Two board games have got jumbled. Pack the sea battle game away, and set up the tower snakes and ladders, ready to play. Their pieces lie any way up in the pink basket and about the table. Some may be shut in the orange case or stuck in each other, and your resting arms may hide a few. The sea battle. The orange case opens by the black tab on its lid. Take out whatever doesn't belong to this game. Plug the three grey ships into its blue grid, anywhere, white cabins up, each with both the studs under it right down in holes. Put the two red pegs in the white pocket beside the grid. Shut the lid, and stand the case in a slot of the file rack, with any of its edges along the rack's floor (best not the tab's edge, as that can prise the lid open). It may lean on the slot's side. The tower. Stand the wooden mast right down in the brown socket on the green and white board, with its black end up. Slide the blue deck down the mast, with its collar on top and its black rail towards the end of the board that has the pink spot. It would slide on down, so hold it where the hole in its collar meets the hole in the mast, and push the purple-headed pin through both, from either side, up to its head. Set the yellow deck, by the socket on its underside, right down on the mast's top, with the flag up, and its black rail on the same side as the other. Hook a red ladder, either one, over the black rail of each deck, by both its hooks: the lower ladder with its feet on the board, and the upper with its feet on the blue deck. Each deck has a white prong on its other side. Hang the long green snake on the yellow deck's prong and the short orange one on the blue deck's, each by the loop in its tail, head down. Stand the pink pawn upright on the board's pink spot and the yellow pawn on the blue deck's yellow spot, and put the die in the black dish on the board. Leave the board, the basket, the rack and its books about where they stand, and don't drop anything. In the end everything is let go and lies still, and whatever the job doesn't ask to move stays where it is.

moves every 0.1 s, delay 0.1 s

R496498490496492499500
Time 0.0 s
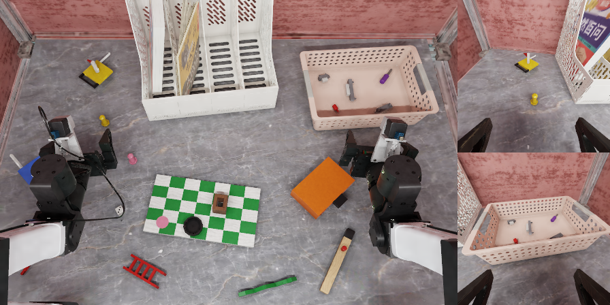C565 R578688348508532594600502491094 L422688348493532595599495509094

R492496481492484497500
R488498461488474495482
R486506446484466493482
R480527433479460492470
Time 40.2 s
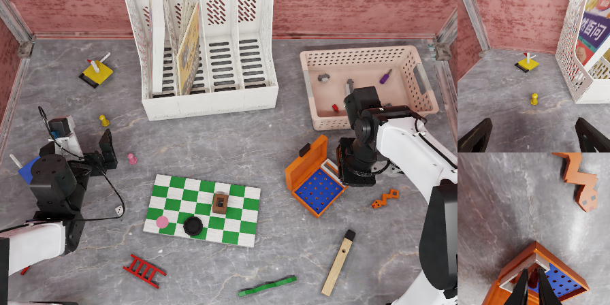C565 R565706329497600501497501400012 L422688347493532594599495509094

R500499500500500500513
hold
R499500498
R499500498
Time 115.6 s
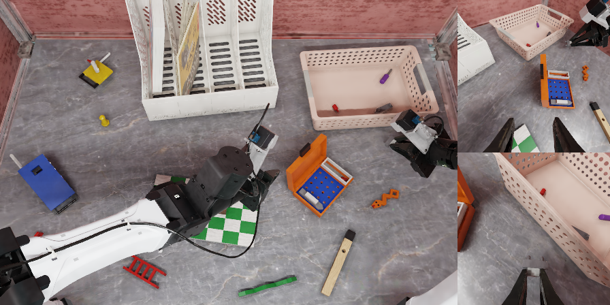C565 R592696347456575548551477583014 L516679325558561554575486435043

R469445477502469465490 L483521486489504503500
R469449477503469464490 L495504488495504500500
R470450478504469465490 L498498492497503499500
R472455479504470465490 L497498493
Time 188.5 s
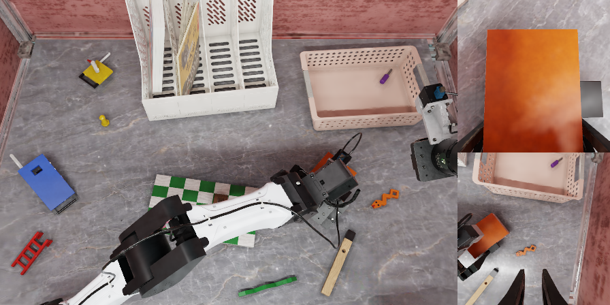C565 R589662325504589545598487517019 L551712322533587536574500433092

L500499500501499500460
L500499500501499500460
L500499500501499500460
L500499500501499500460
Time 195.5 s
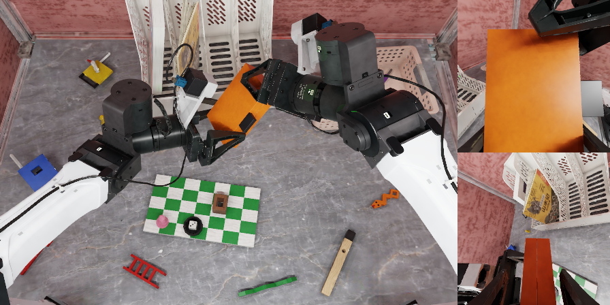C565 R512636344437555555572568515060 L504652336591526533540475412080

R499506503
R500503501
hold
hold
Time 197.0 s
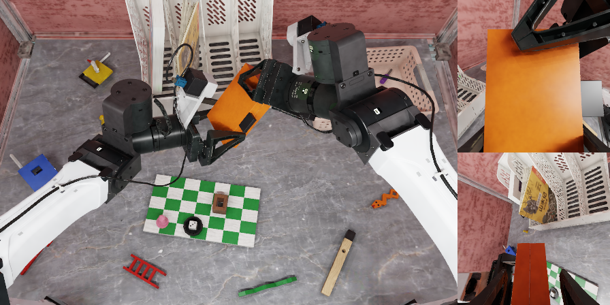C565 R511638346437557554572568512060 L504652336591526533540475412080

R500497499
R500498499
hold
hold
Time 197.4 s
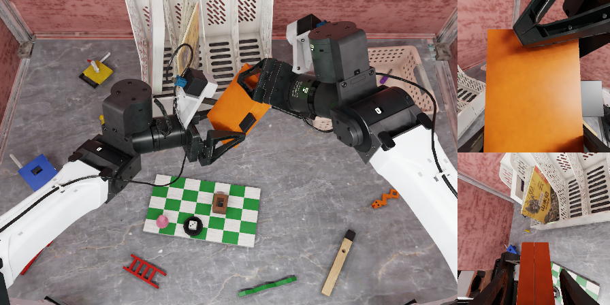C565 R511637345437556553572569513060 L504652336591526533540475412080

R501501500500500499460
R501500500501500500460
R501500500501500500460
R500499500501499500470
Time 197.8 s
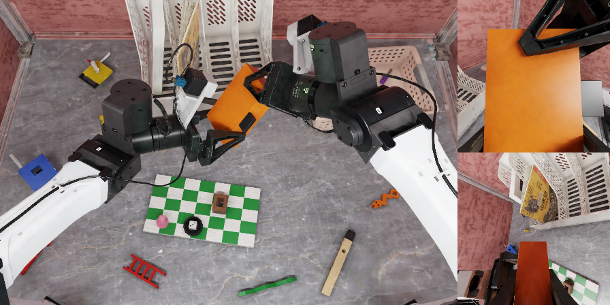C565 R511638345437557553572568512032 L504652336591526533540475412080

R499500500501499500470
R499500500501499500470
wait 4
L500501500500501500515
L500501500500501500515
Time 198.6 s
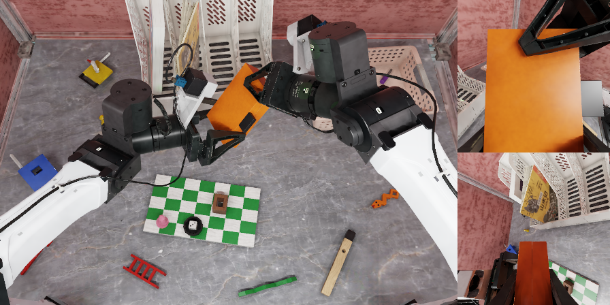C565 R511638345437557553572568512032 L504652336591526533540475412080

L501501500500501500513
R499497501 L501505500
R500495501 L500508500497500502500
R500495501 L500509501497500502500
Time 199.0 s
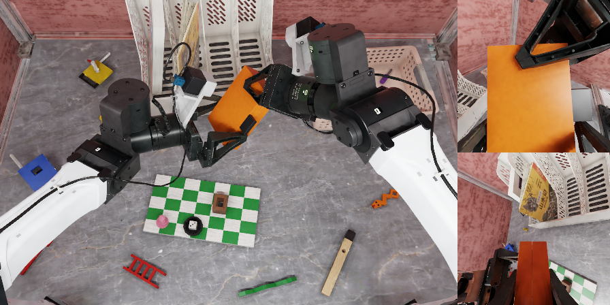C565 R511639345437557552573567513032 L504650336591524533539477411092

R500495501 L500509501497500502500
R500495501 L500508501497500502500
R500496501 L500508501497500502500
R500496501 L500506501
R500496501 L501504501
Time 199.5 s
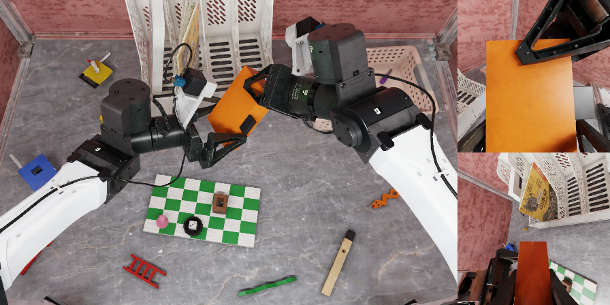C565 R511639345437557552573568513032 L504651335591526533539476411092

R500496501 L501503502
R500496501 L501501502
R500496501
R500496501
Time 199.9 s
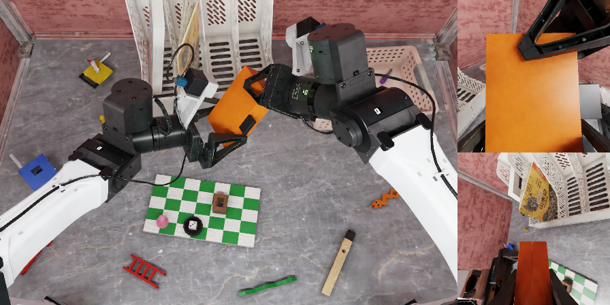C565 R511639345437557552572568513032 L504652336591527532539475411092

R500496501
R500496501
R500497501
R500497500
R500497500
R500497500
R500498500
R500498500
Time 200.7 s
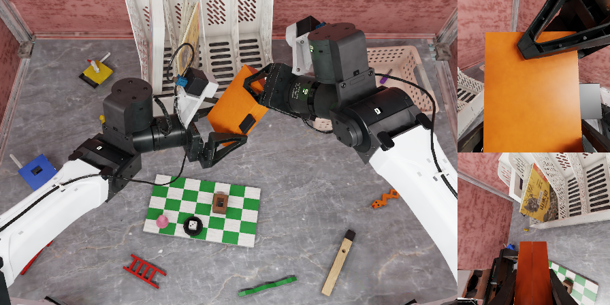C565 R511638345437557553572568513032 L504652336591527532539475411092

hold
hold
R504502510501501495490 L491497496
R507505521503502489490 L482495493
R517512541504505478490 L473493489
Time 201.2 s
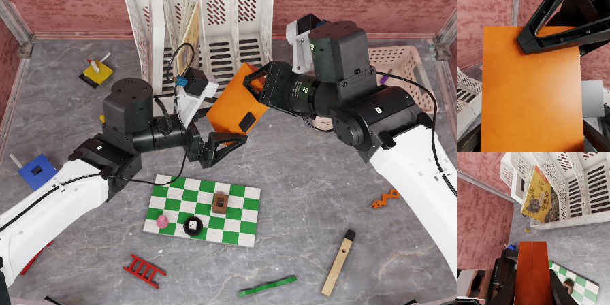C565 R510635347437555554572567515032 L503652336591527533539475412092

R527526555502508467490 L468491485
R542537561501513457490 L478495482
R559544566503520449490 L492497479498505499500
R567547566506523446490 L502498479499507499500
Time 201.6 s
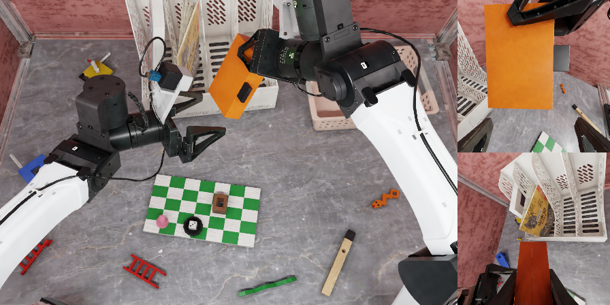C565 R513635365455564562587546516032 L494648337589526537543477413092

R559542555505520448490 L501503485498505500500
R531537554511513459490 L501507488497503500500
R510534559516507468490 L500506489498503500500
R492533555518500480490 L500504491
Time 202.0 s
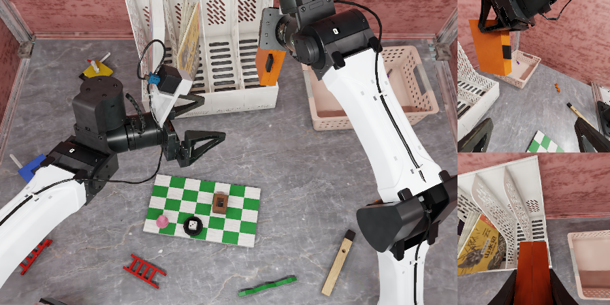C565 R524644384490566575599510504032 L494649334590526534540475412092

R477526552521495489490 L500500494
R477525536517494494490 L500498497
R483525524513496496490
R490519515509498497490
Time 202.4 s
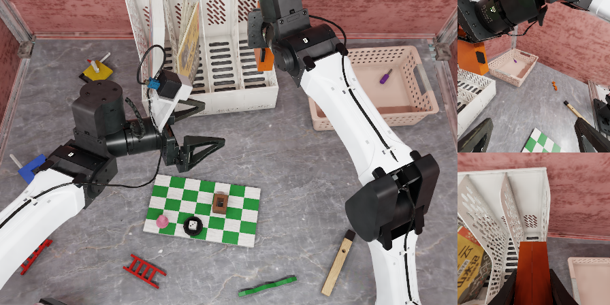C565 R518652396489554583599503511032 L494649333591526533539475411092

R495512509505500497490
R497503505504500497490
R498503503503501497490
R499506501501501497490
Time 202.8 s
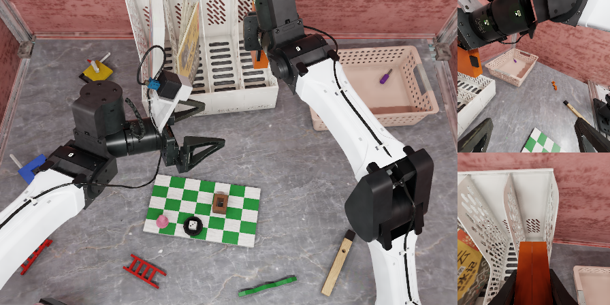C565 R517653398488551585599503512032 L494649333591526533539475411092

R499508500500501496490
R500509499499501496490
R501510499499501497490
R502510500499501498490
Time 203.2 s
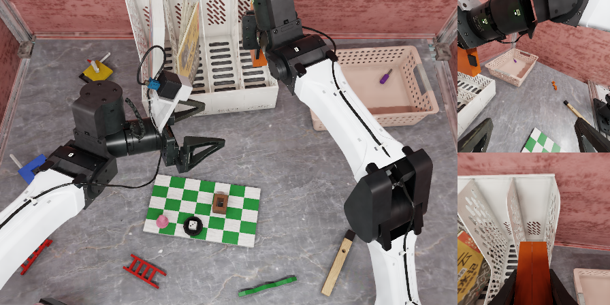C565 R516653398489549586599501513032 L494649333591526533539475411092

R503509500
R502502501
hold
hold
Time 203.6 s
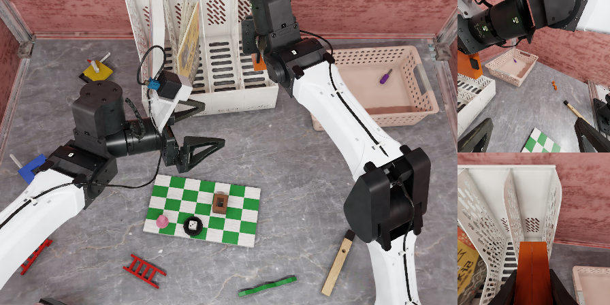C565 R517655398490551586599499512032 L494649333591526533539475411092

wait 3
R500506502
R500513504501500501490
R500524504
R500533503500499500490
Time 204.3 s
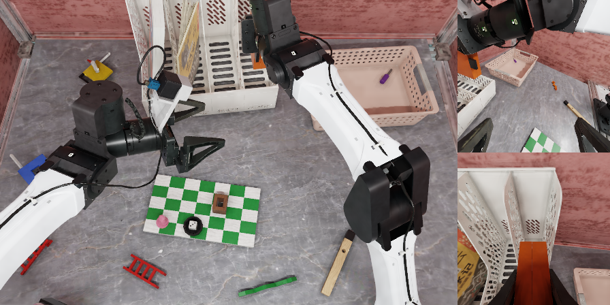C565 R516658399490549586599500512032 L494649333591526533539475411092

R499538501
R499537501
R498537502
R498537502
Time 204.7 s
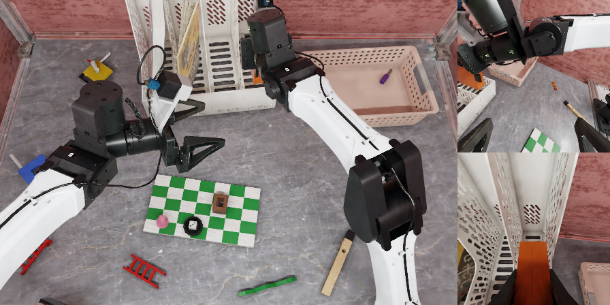C565 R517672398490552585599499512032 L494649333591526533539475411092

R497533503503499502490
R498531502
R498525502
R499520501
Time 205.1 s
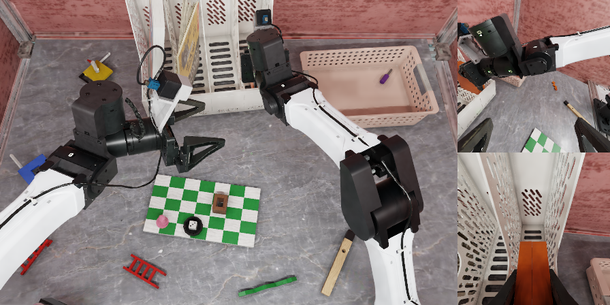C565 R517682398490550586599499512032 L494649333591526533539475411092

R499512501
R499507500
R499506500
R499507499
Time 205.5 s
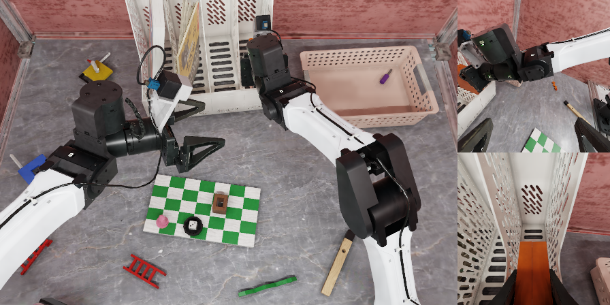C565 R516683399489548587599500512032 L494649333591526533539475411092

R500508498
R500509498
R501509498
R500507498
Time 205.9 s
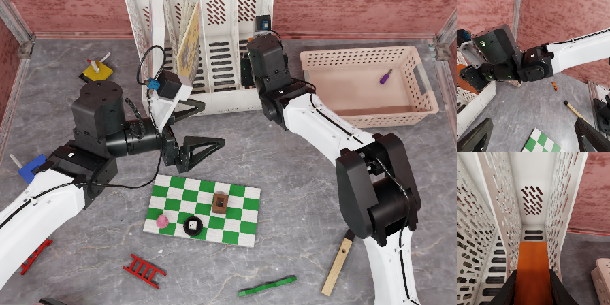C565 R516683399489548587599500512032 L494649333591526533539475411092

R499504499
R499502499
R499502499
R499502499
R499502499
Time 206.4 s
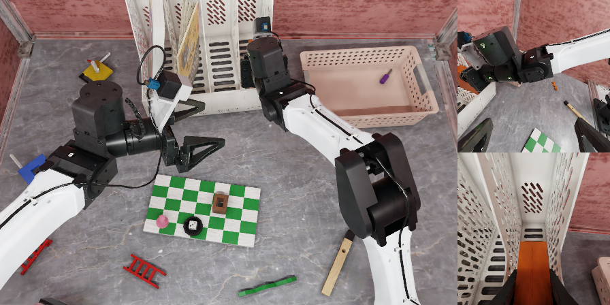C565 R516684399489549587599500513032 L494649333591526533539475411092

hold
hold
R500502499
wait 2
R501502500
R501502500499500499515
R500502499499500499515
R500502499499500499514
R501503499
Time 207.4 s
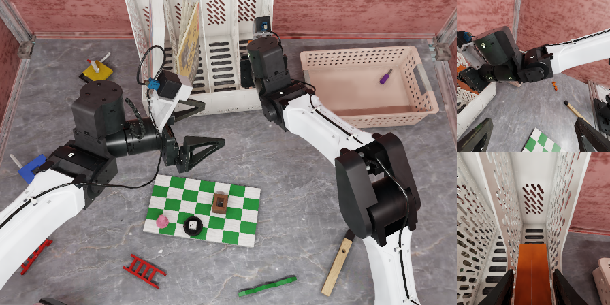C565 R516684399488548587599500513045 L494649333591526533539475411092

R501503499
R501503499
R501503499
R501503499
R501502499
hold
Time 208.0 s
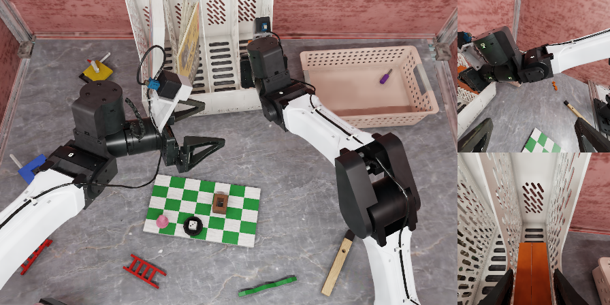C565 R516684398489549586599500513046 L494649333591526533539475411093

hold
hold
hold
hold
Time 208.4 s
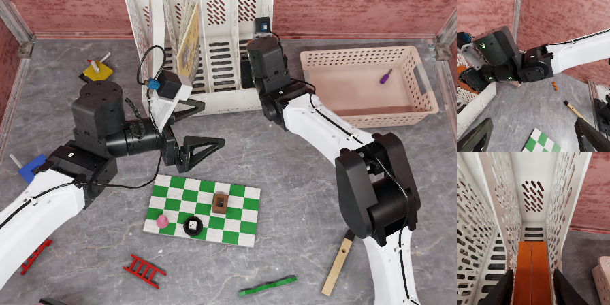C565 R516684398489549586599500513046 L494649333591526533539475411093

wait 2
R502489492
R503478483
R506469473498501500500
R508458465497502501500
R513458447490505504500
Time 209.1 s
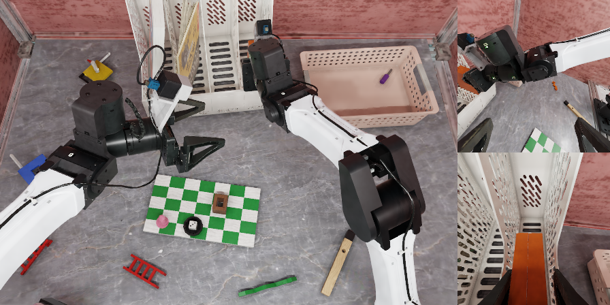C565 R518682394490553584599498513046 L494649333591526533539475411093

R520469430482509506500
R529490416474512506500
R534506411470513506500
R537520408468514505500
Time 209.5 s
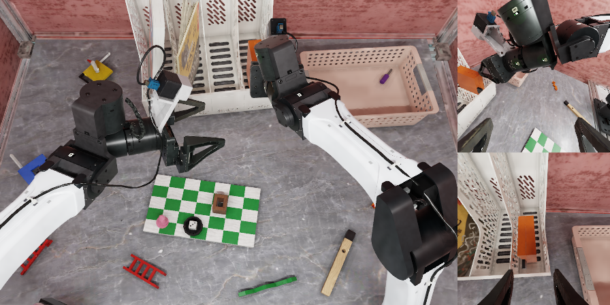C565 R524671374493565575600505505046 L494649333591526533539475411093

R537526407466513505500
R535526406466513506500
R533524406467513507500
R534524405468513507500
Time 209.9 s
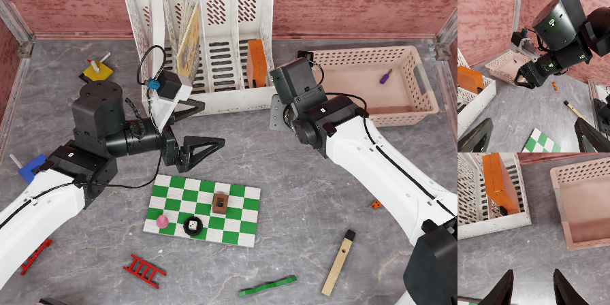C565 R534677349498585553599508490046 L494649333591526533539475411093

R534524405468513507500
R535526406468513507500
R536526408467514507500
R534528408467514507500
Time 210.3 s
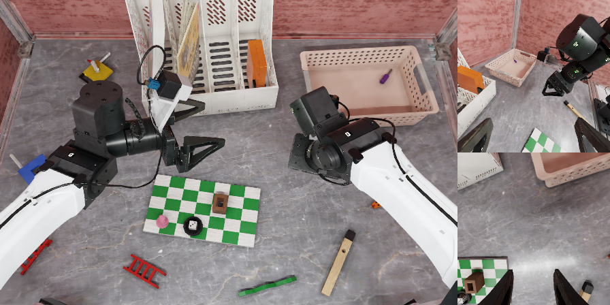C565 R544684324498596527597509477046 L494649333591526533539475411093

R532528408467513507500
R529530408467513507500
R528530410467513507500
R522529421470512507500
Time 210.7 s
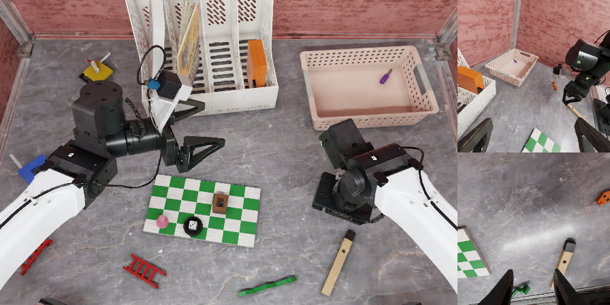C565 R554694301494600499592505462046 L494649333591526533539475411093

R517527430473511506500
R508516451481507505500
R502506468488504504500
R499499481494502503500
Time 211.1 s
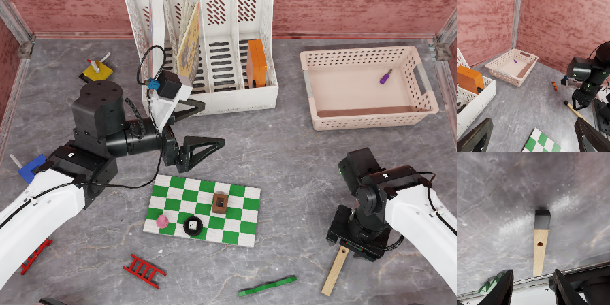C565 R559701288490598481589500454046 L494649333591526533539475411093

R500498483495501502500
R501498483495501501500
R502499483495501501500
R502499484495501501500
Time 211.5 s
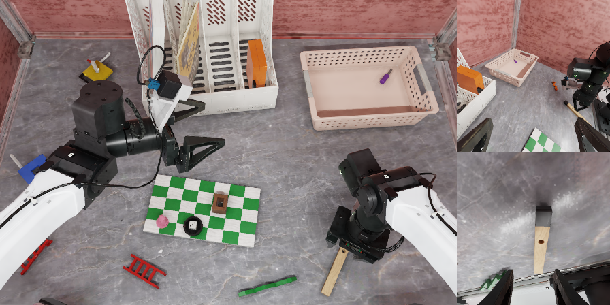C565 R558700286488597480589501454046 L494649333591526533539475411093

R502500488496501500500
R501500493497500500500
R501500497
hold
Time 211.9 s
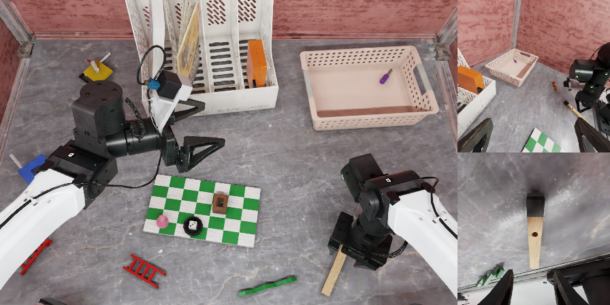C565 R559700283488597477588500453046 L494649333591526533539475411093

hold
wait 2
R499511499
R497521497501501500500
R496527496
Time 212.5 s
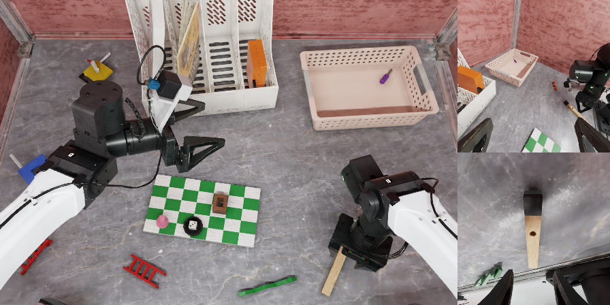C565 R559702281488596475588499453046 L494649333591526533539475411093

R494527500
R493521505503501501500
R493515507503501501500
R493510508503501501500
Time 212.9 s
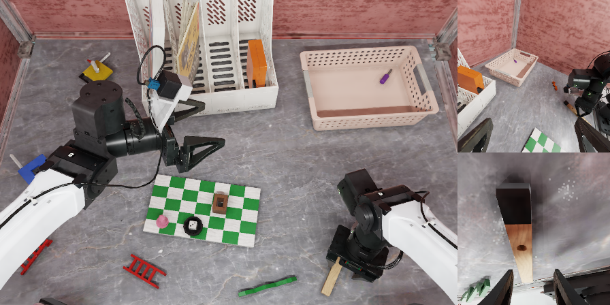C565 R559709279488596474588498452046 L494649333591526533539475411093

R494508506
R495506505
R496505504
R496504505
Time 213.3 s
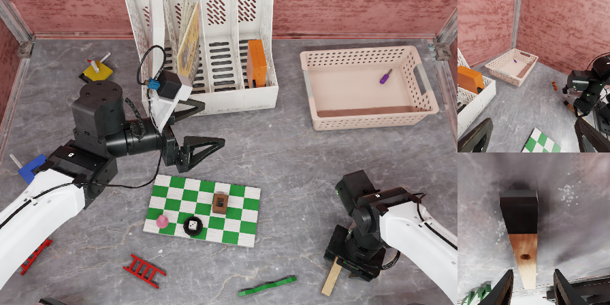C565 R559710280488596476588499452046 L494649333591526533539475411093

R496503504
R497503503
R497502503
R497502503
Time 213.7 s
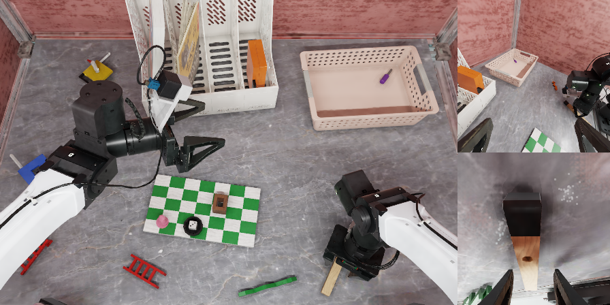C565 R558711280487596476588500452046 L494649333591526533539475411093

R498502502
R499501501
hold
hold
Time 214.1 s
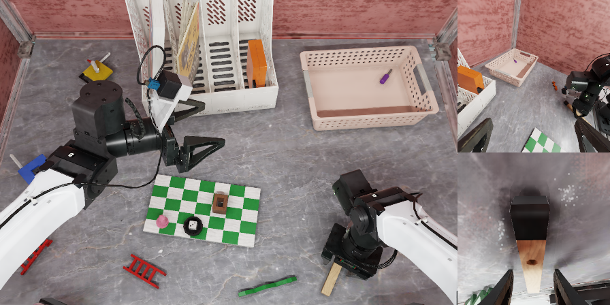C565 R558711281487596477588500452046 L494649333591526533539475411093

hold
R500500500500500499460
R500500500500500500460
R500500500500500500475
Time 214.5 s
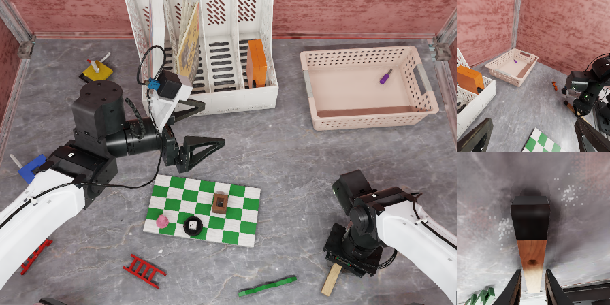C565 R558711281487596477588500452018 L494649333591526533539475411093

R501500500500500500484
R501500500500499500484
R500499500500500500484
R501500500
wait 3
R499484500501499500490 L497485494492498500500
R499469501501498500490 L495470488485497501500
R488459508512489505490 L489452476475495500500
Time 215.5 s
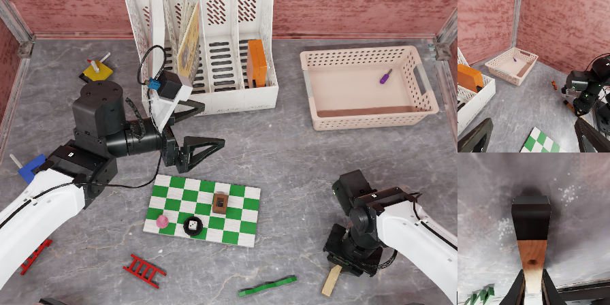C565 R558709280487596477588500452018 L494649332590529532540470413093

R477455516522480510490 L484437464469493499500
R467460517528473513490 L478451450461491499500
R462464521530470515490 L475473443454491500500
R457468527532469516490 L473510440449490501500
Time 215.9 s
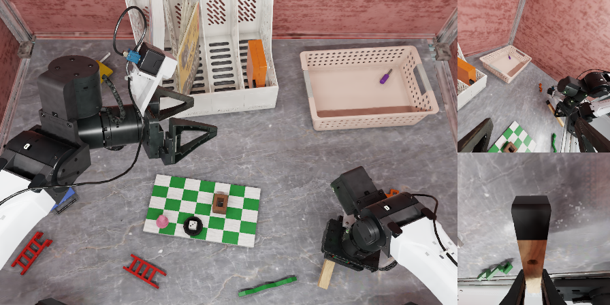C565 R550697284480598497595519475018 L490629322589534530544449426093

R452468533535469518490 L473531440447491501500
R448467537538468519490 L475550444451491500500
R445467538539468520490 L478561448455492499500
R444469538540468521490 L483569456463494498500
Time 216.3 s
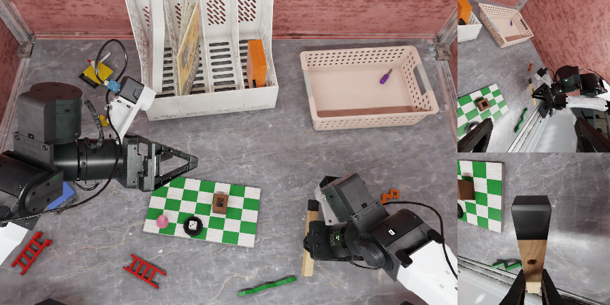C565 R537690291462591517592536513018 L482643307586548520551424461093

R443469537540467521490 L487567465470495497500
R442466537542466522490 L491565474477496497500
R439463538543466523490 L494560481484496496500
R439464536544465523490 L496557488489497495500
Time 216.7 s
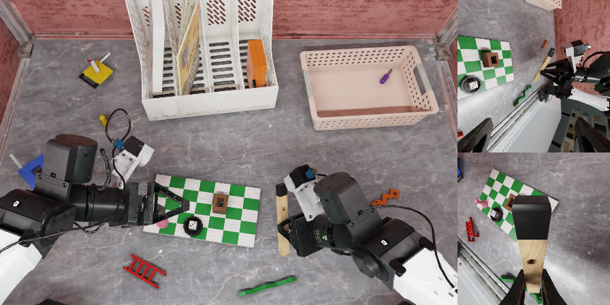C565 R524687299441576529576540551018 L478669296583555508555417490093

R439464534545465524490 L498556492492497495500
R440463532546464525490 L500548496495498495500
R442461530547464526490 L501544498496499495500
R447464528547465526490 L502523502500499495500
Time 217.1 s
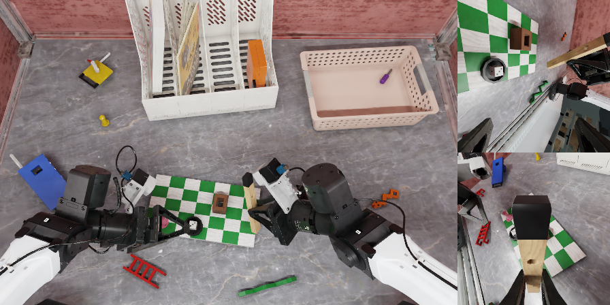C565 R508687307421556525548530582018 L476691292583556504556417502093

R452468525546466526490 L502505505502499495500
R465474519539474522490 L503492506504500494500
R475476514532481519490 L503491504502500495500
R483476511525488516490 L502493500500500496500
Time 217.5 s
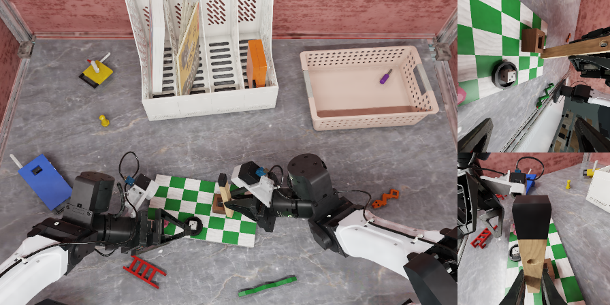C565 R499690311409538514521514597018 L476693293584554506554416500093

R488482510520492513490 L501495498499500497500
R491483508517495510490 L501496498498500498500
R493482507514497508490 L500497498
R494482506512498506490 L500498498
